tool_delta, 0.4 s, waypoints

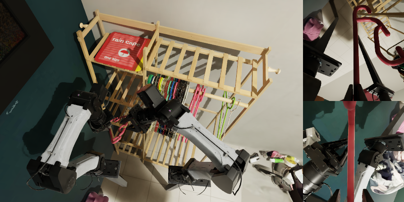R -95 626 264, -76 65 -3, 53 61 -59, 31. L -191 723 289, 16 99 -2, 79 -12 60, 7. Camera 921, 1 86 51, 100 -1 0

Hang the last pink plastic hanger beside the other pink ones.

R499499498501500501499 L500500500500500500493
